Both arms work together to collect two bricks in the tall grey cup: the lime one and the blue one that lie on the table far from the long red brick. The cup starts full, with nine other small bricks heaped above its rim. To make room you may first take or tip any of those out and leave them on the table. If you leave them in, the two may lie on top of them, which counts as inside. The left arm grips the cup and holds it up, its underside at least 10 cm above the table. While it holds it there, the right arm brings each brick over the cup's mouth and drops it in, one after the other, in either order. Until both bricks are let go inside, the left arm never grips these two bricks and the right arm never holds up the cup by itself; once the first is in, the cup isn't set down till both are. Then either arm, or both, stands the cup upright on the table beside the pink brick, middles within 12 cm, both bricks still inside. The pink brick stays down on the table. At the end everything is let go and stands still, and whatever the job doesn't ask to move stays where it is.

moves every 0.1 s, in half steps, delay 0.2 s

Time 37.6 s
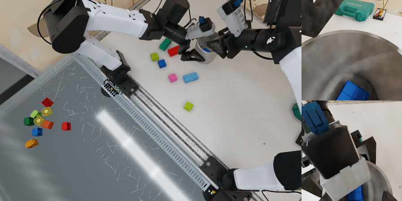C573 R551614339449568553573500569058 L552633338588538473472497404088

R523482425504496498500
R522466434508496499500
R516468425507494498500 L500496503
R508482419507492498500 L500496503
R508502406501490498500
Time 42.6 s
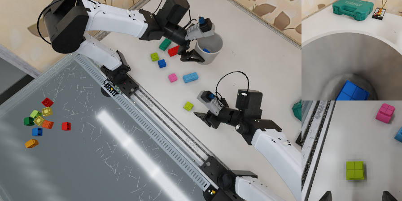C573 R547660292443571541558500581058 L552634338588539472471496404088

hold
hold
hold
hold
hold
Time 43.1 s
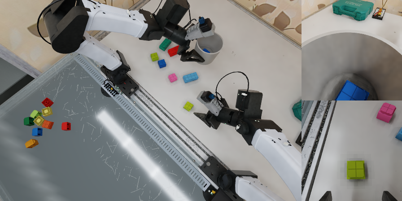C573 R547660291443571540558501581058 L552634338588539472471496404088

hold
R495504504500498500506
R491510506500498500506
R482524514500498500510
R477540520500500500507
R475548524500502500505
R481546526
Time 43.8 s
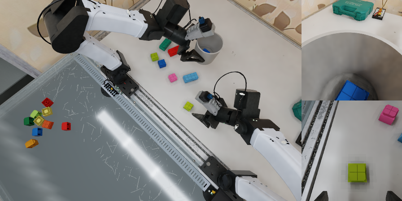C573 R545662292441571538556501583070 L552634338588539472471496404088

R487534530505506496500
R494528531505508496500
R498524526505508496500
R500524520504506495500
R501522516502506497500
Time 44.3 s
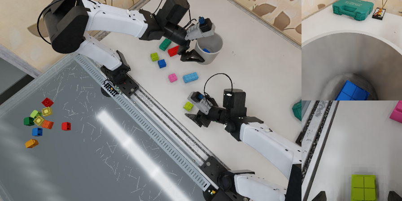C573 R541669294440571538555502584071 L552634338588539472471496404088

R501522516502506497500
R500524513501506496500
R502522511501506496500
R503520510501506496500
R503518510501506496500
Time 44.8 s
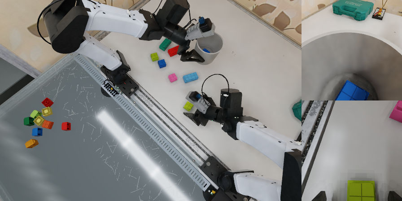C573 R539672296440570538555501584071 L552634338588539472471496404088

R504516508500506497500
R505514506500506497500
R505512506498506496460
R506512505498504496460
R506512505498504496460
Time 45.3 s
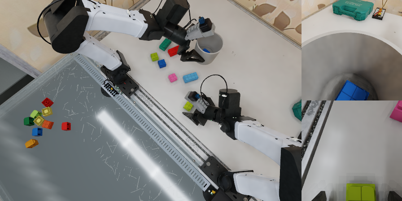C573 R539673296441570539555500583052 L552634338588539472471496404088

R506512505498504496468
R506512505498504496470
R506512505498504496470
R506512505498504496470
R506512505498504496490
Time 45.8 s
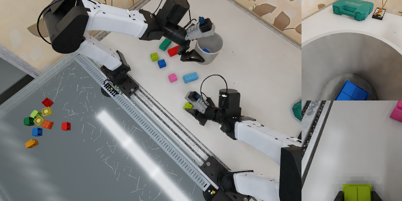C573 R539673296440570539555500583031 L552634338588539472471496404088

R506512502498504496490
R507512500496504495490
R506512499496504495490
R506512499496504495490
R506512499495504496490
